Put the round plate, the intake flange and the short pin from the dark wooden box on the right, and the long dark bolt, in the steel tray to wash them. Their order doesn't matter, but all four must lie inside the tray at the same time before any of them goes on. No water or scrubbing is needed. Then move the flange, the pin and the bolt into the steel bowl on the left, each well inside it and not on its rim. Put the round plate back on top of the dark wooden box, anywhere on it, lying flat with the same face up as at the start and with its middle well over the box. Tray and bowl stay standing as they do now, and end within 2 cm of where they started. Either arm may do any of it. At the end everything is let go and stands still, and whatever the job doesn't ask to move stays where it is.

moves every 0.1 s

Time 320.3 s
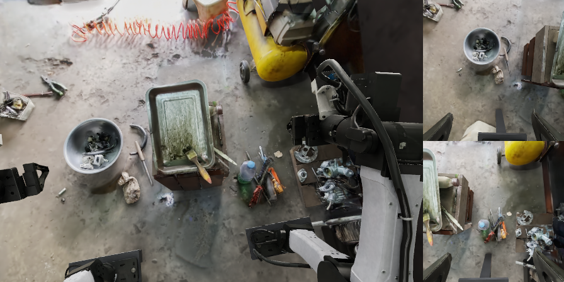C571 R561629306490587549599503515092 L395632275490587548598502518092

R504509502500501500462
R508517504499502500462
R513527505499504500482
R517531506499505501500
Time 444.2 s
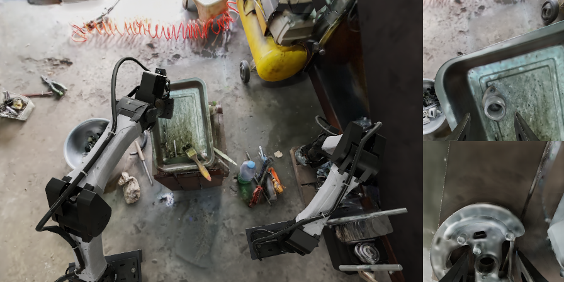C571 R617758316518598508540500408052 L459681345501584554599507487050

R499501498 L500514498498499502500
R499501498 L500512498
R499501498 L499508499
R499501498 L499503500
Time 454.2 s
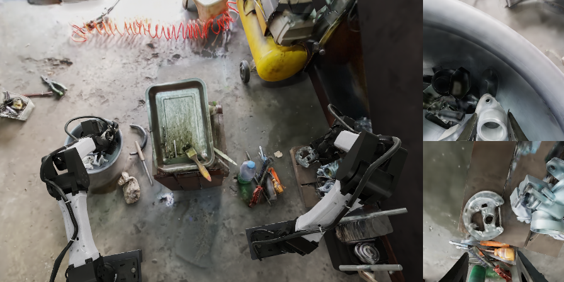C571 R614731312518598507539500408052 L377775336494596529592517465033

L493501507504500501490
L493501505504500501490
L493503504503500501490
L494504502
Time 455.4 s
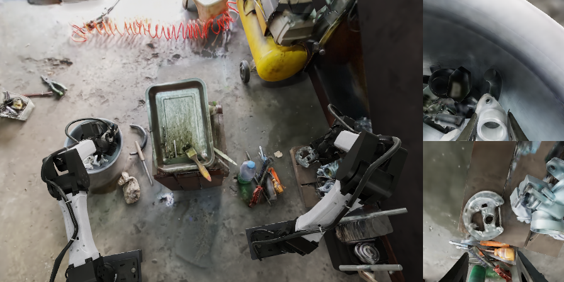C571 R614731312518598507539500408052 L375777336493595531592518466039

L500497504502500500511
L500498503
L500498501
hold
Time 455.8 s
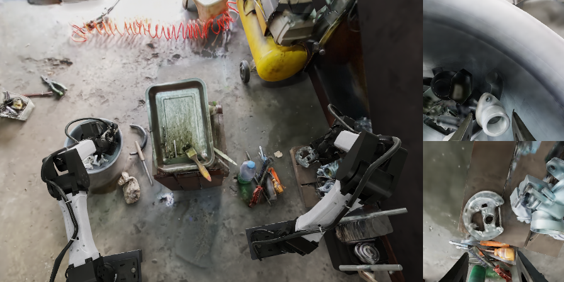C571 R614731312518598507539500408052 L375777337493594532592518466044

hold
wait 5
L500490500
L500480499
L502458501
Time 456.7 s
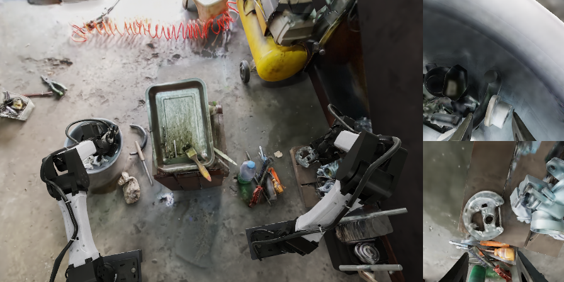C571 R614731312518598507539500408052 L376778335494595530592517465044

L502435507501499500500
L505419512502497500479
L509414512503495500479
L517420505502494499489
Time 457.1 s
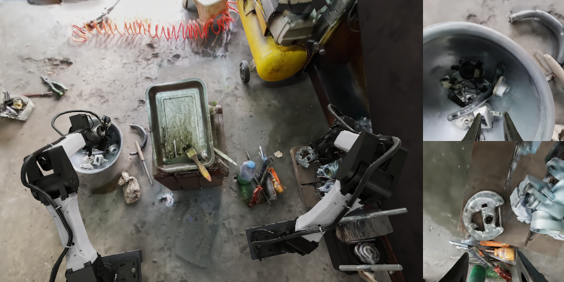C571 R614731312518598507539500408052 L376754336494595530593516468024

L525427499500493499500
L532432497499492499500
L534432496499491499500
L536433495500490499500
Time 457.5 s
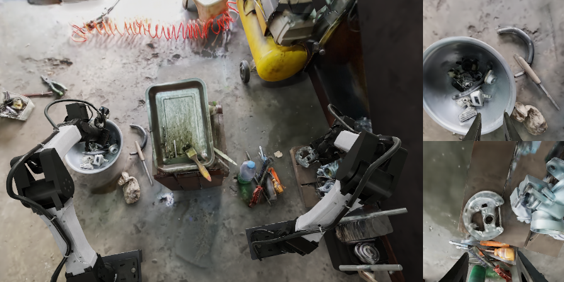C571 R614731312518598507539500408052 L385735335495596527595513472024

L538433494500489499500
L541436492500489498500
L543439491499488498500
L546443490499488498500
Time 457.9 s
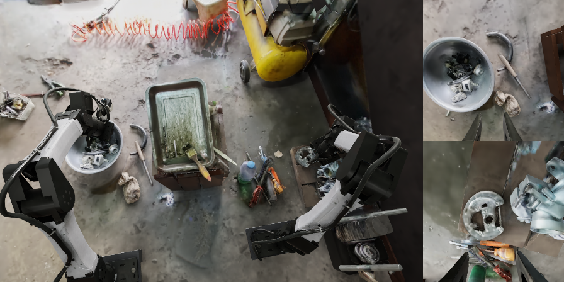C571 R614731312518598507539500408052 L398715332496597524597509480024

L547444491500487499500
L549443495502487499500
L550440497503487499500
L547443499505487499500
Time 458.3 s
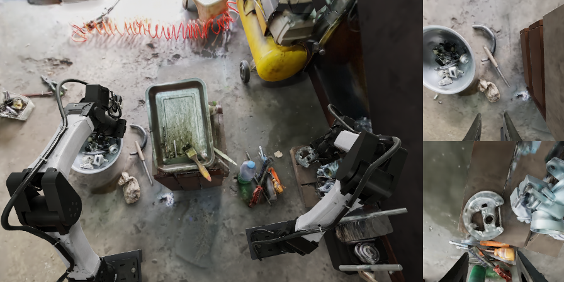C571 R614731312518598507539500408052 L418700326496598517599506489024

L544449499505488499500
L539457498504488500500
L536462498504489500500
L535464498504490500500
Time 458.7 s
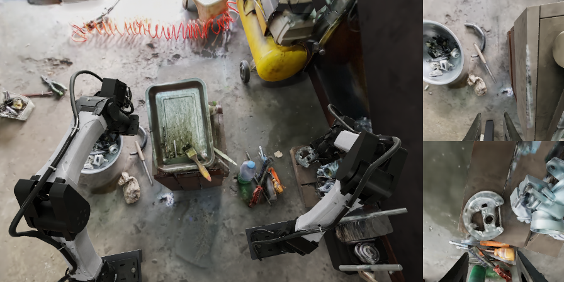C571 R614731312518598507539500408052 L431691323496599516600504497024

L535465496504491500500
L537467496504492500500
L538470495504492500500
L539473495504492500500
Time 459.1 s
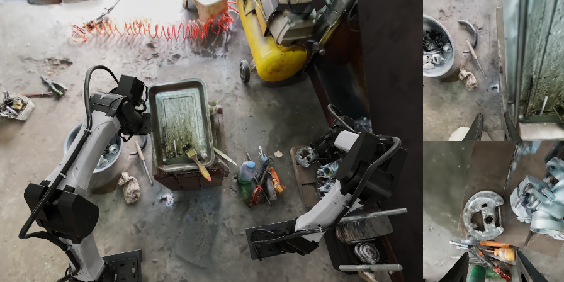C571 R614731312518598507539500408052 L444684321497599516600503502024

L539478494503492500500
L540486494503493500500
L540494494502493500500
L537508492500493501500
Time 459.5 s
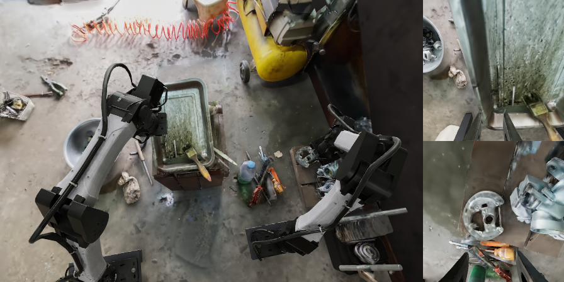C571 R614731312518598507539500408052 L458679318498598519600501507024

L533516493499493502500
L522517496499494502500
L514521499500495502500
L508522500500496503500
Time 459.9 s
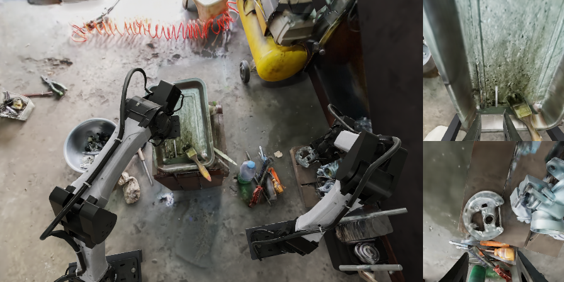C571 R614731312518598507539500408052 L466682318499598520599499511024

L504527496498497504500
L505526494497498504500
L503523494497499504500
L501521495497499504500
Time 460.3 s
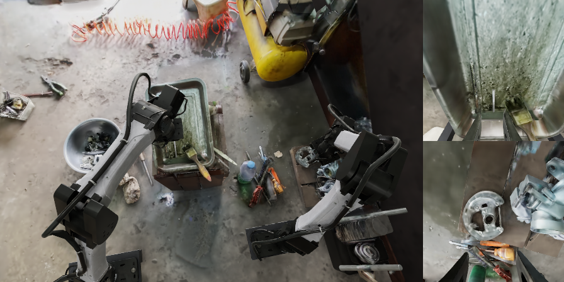C571 R614731312518598507539500408052 L467686317499598520599499512024

L500520496498499504500
L500521496498499504500
L500521495497500504500
L500520495497500504500
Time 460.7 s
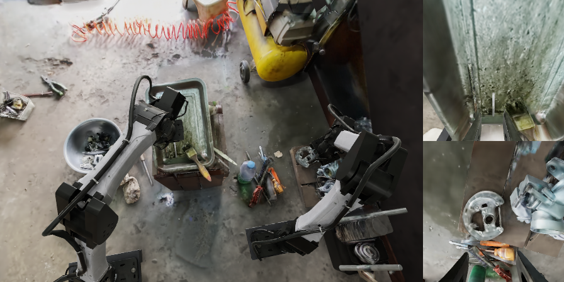C571 R614731312518598507539500408052 L467689317499598520599498513024

L500519496498500504500
L500517495498500504500
L499515495497500504500
L500512495497500504500
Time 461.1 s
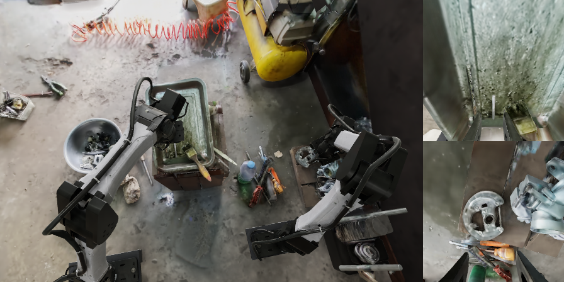C571 R614731312518598507539500408052 L467691317499598519599499513024

L500512496498500504500
L500511496498500504500
L500511496498500504500
L500510496498500504500
L499507497498500503500
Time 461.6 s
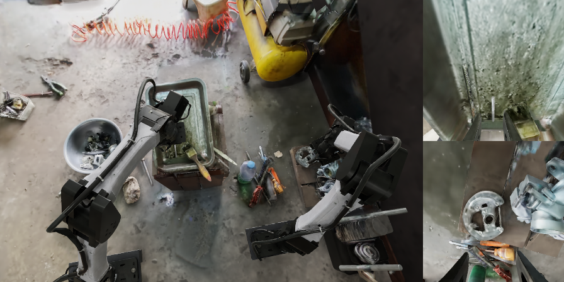C571 R614731312518598507539500408052 L468693317497598518599501512024

L498503498
hold
hold
hold
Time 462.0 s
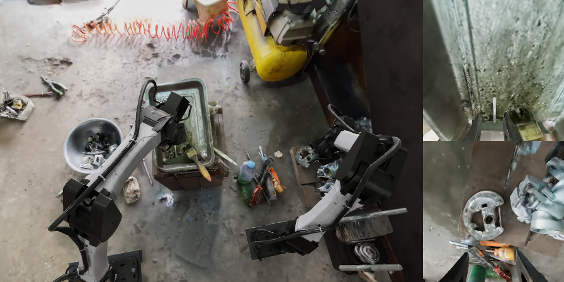C571 R614731312518598507539500408052 L467694316495598518599503512024

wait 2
L501502499
L502505498
L501507496
L502507496
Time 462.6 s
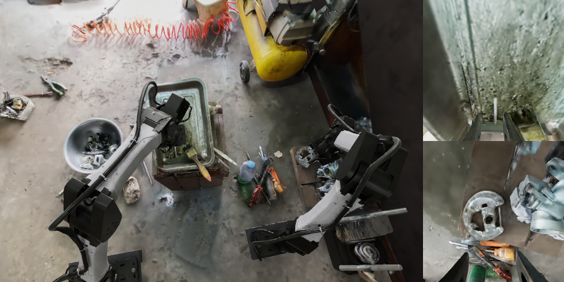C571 R614731312518598507539500408052 L467696315495598517599503512024

L502507497
L502505497
L501504497
L501502497
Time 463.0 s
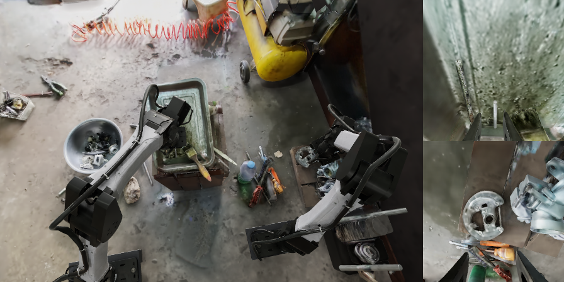C571 R614731312518598507539500408052 L467698315495599516599503512024

L501500498
L501499499
L502496500
L502495500
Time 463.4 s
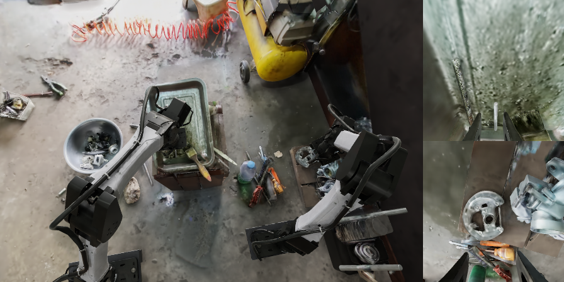C571 R614731312518598507539500408052 L467700314494599516599504512024

L502495500
L502495500
L501495500
L500494501
L500493501
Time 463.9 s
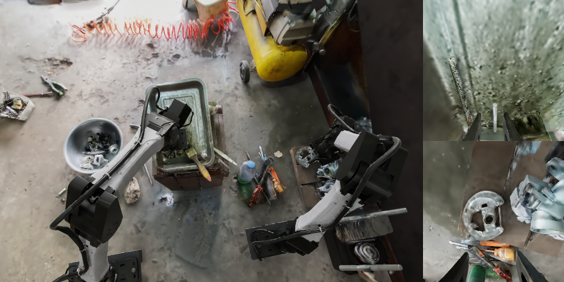C571 R614731312518598507539500408052 L468701314494599516599504512024

L501492502
L501493502
L501496501
L500498501
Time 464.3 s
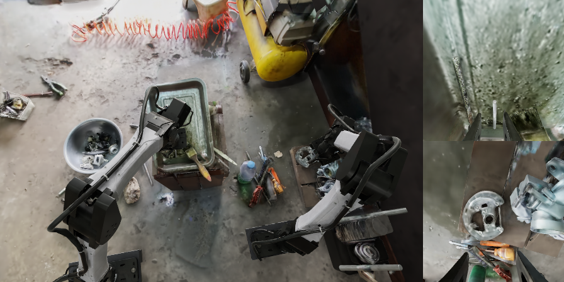C571 R614731312518598507539500408052 L468699314495598517599503512024

hold
L500502501
L501504501
L500507501
L500510499
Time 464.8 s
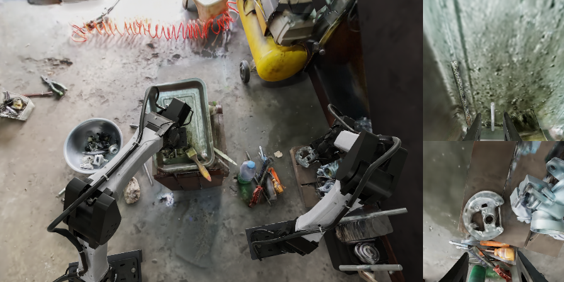C571 R614731312518598507539500408052 L468699315496598518599502512024

L499511498
L499511498
L499510498
L499510498
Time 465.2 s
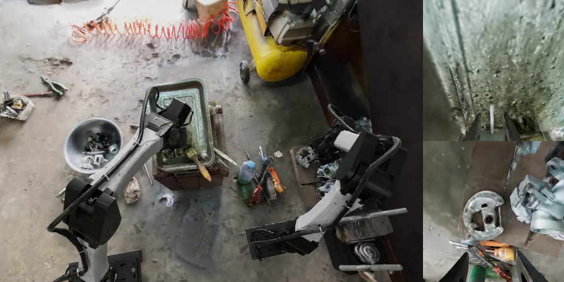C571 R614731312518598507539500408052 L468700315496598519599502512024

L498510497
L498510497
L498510497
L499509497
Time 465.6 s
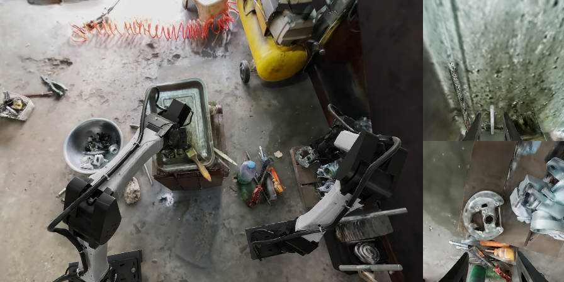C571 R614731312518598507539500408052 L468700315496598519599502512024

L499508498
L499508498
L499507499
L499507499
L499506499
L499506499
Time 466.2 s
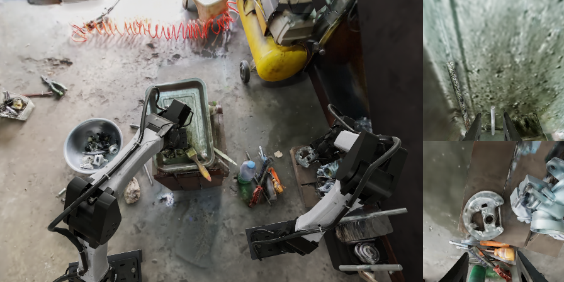C571 R614731312518598507539500408052 L468701315496598518599502512024

L500505499
L500503499
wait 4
L500502500
L500502500
L500502500
L500502500
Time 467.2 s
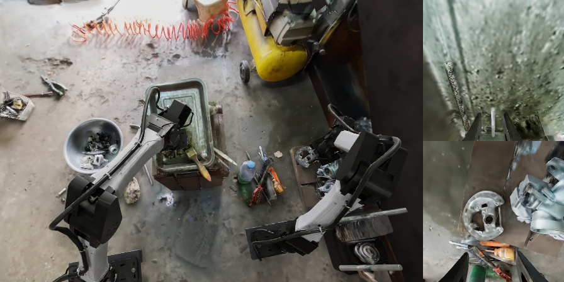C571 R614731312518598507539500408052 L468702315495598518599502512024

L500502500500500500476
L500502500500500500476
L497502499500499501494
L497502499
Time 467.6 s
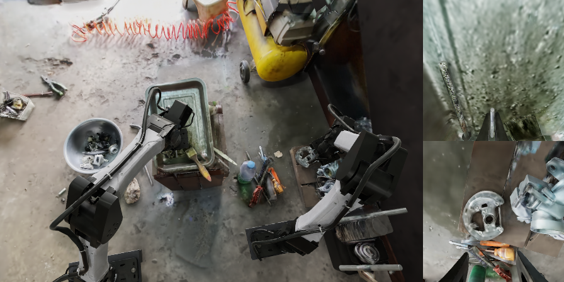C571 R614731312518598507539500408052 L469702315496598518599502512004

L497502499
L497502499
L497502499
L498502499
L498502499
L498502499
L497502499
L497502499
L497502499
L498502499
L500497502501500499497
L502492505502500499497
L502483505
L502473505
L499452507503501498497
L499432512506502497497
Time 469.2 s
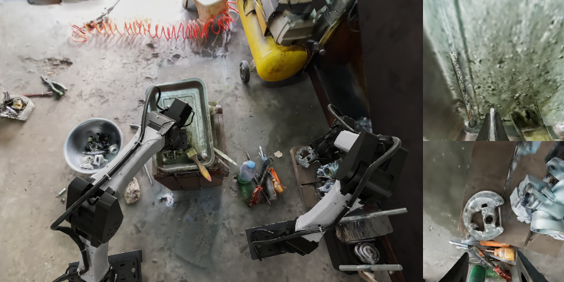C571 R614731312518598507539500408052 L468697313493599513599505512004

L489427516508503496497
L478429518508505495497
L466446516507506495497
L463456516508507494497
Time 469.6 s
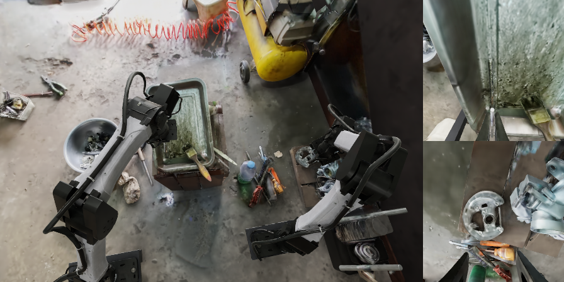C571 R614731312518598507539500408052 L459686316493599513599506511004

L464469511508508495497
L465479507507510495497
L466488504505510496497
L467493504505511496497
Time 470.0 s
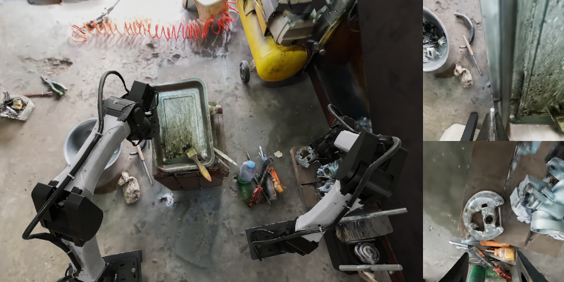C571 R614731312518598507539500408052 L446689318495599514600504506004

L468495505505511496497
L470495505505511496497
L471496506506511496497
L472497506507511496497
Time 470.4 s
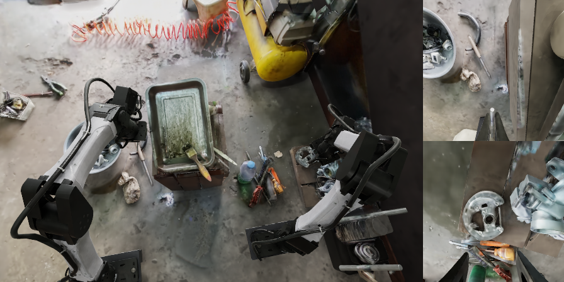C571 R614731312518598507539500408052 L435696319496599513600504500004

L473498506506512496497
L473498507506512496497
L474501509506512496497
L474506508505512496497
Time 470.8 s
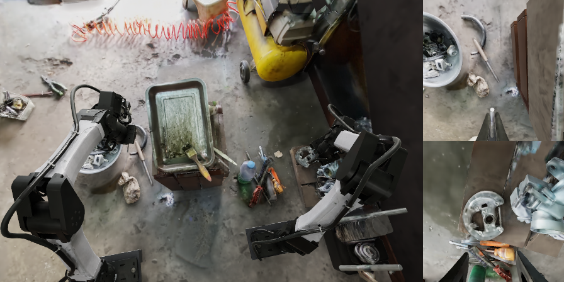C571 R614731312518598507539500408052 L424704320499599515600502492004

L475511507504512497497
L475518506503512497497
L476523504502512497497
L476523504501511497497
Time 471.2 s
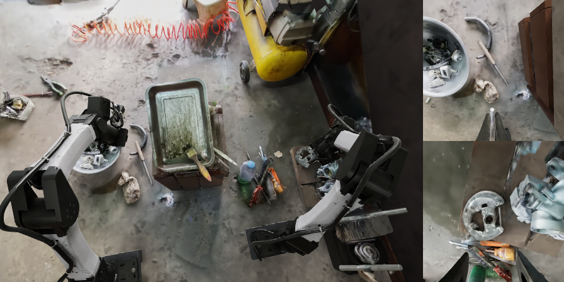C571 R614731312518598507539500408052 L414713321501599516599502484004

L476522505502511497497
L476521507503511497497
L476522507503512497497
L476522507502512497497
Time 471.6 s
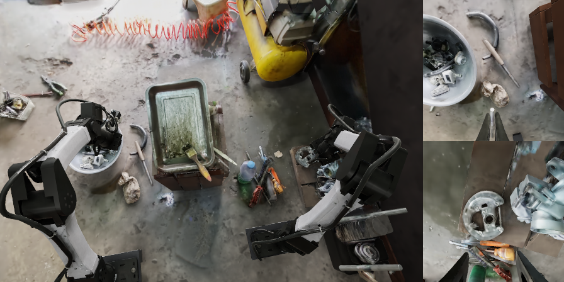C571 R614731312518598507539500408052 L406722321502599515598501478004

L477522507502512497497
L477520511504511497497
L476517517506511497497
L475515521507510498497
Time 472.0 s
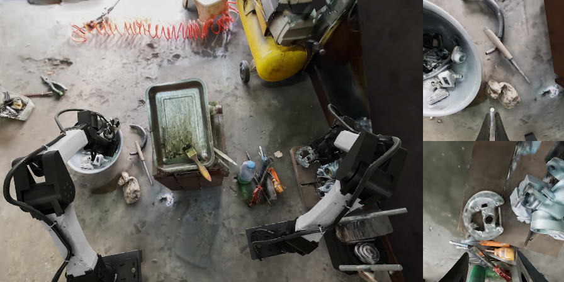C571 R614731312518598507539500408052 L397737318505599509595498470004

L474514522508510498497
L474515521508510498497
L474516521507510498497
L474516521507510498497
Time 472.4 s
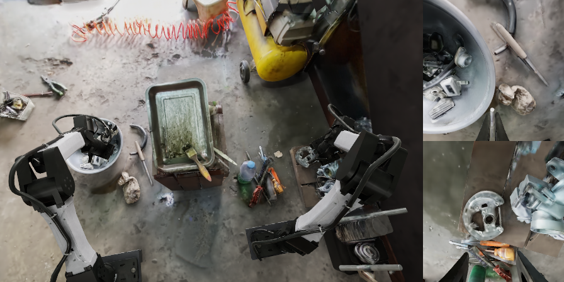C571 R614731312518598507539500408052 L389749318506599509593497464004

L474517521508509498497
L474517522508509498497
L474517521508509498497
L474518521507508498497
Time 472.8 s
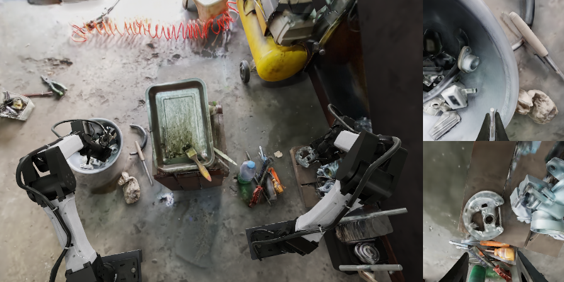C571 R614731312518598507539500408052 L382761319508599508591496458004

L475519520507508498497
L476517520507507498497
L483507517507506498497
L486503517507505499497
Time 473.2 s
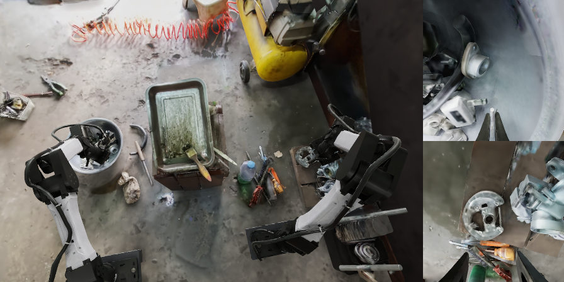C571 R614731312518598507539500408052 L376771319509599508589496454004

L488500519508504499497
L488500519507503498497
L488500517507503498497
L489496517507502498497
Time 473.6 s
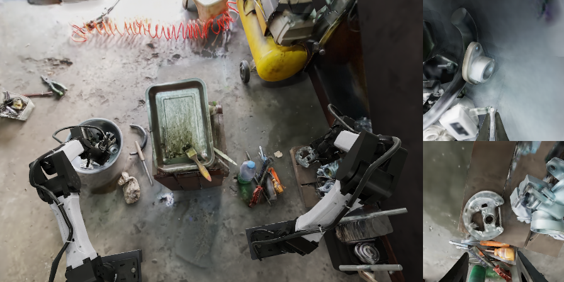C571 R614731312518598507539500408052 L374776320509599509588497453004

L492494515506502498497
L495495513506502498497
L496496512506502498497
L497498509505501498497
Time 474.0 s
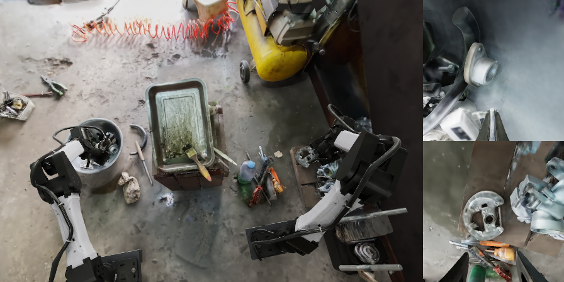C571 R614731312518598507539500408052 L373777320508599510588498452004

L498499508505501498497
L498498507504501498497
L499497506503501497497
L498495506503501497497
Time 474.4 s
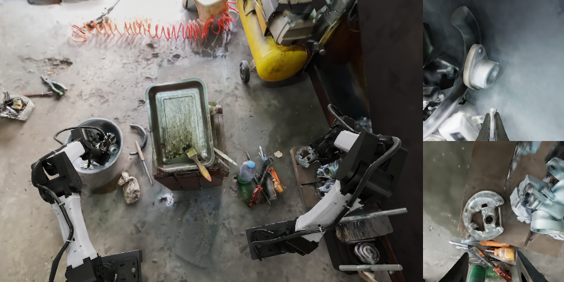C571 R614731312518598507539500408052 L373779321508599511587498452004

L498494507504501498497
L497492508504501498497
L498493507503501498497
L498493507503501498497
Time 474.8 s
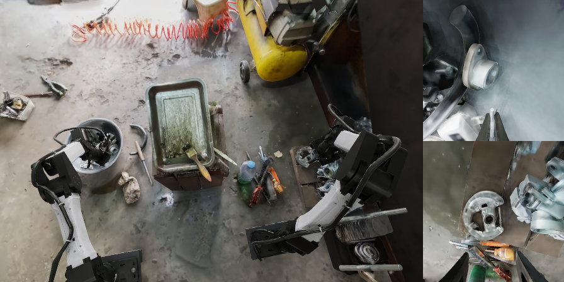C571 R614731312518598507539500408052 L373779321509599512587498451004

L498493508503501499515
L498493508503500499515
L497493508503500500510
L497494507
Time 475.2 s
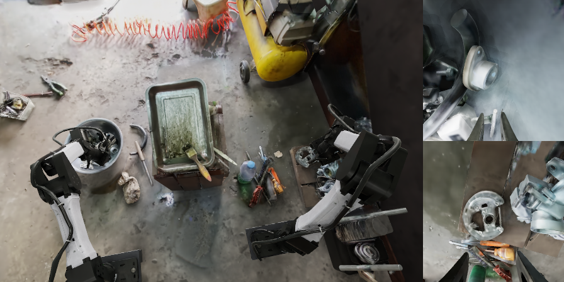C571 R614731312518598507539500408052 L373779321511599513587497451017

L497494505
L497494505
L498495505
L498495504
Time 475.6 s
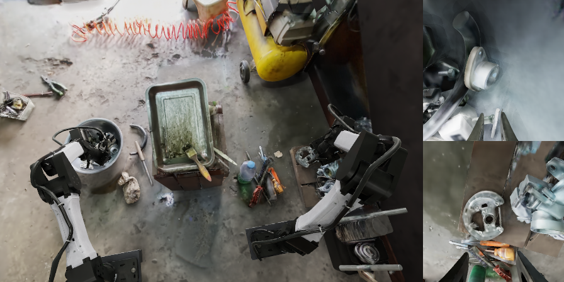C571 R614731312518598507539500408052 L373779321511599513587497451017

L498495504
L498496503
L498496503
L498496503
L498496503
L498496503
L498496503
L498496503
L499496503
L499497502
hold
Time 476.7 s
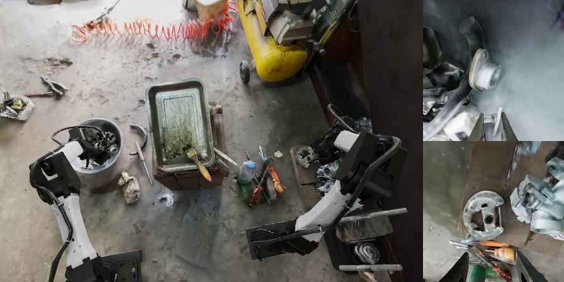C571 R614731312518598507539500408052 L373777322511598514587498451017

hold
L500502499
L500502499
L500502499
L500502499
L500502499
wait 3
L500502499
L501502498
L501502498
L501502498
L501502498
L501502498
L501492498
L501482498
L507462497
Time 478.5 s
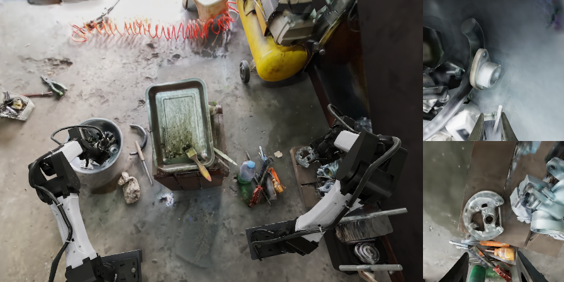C571 R614731312518598507539500408052 L373775322511598514587497451017

L511442499501498500500
L519430502503496500505
L525427502503494500505
L536432500503492499500
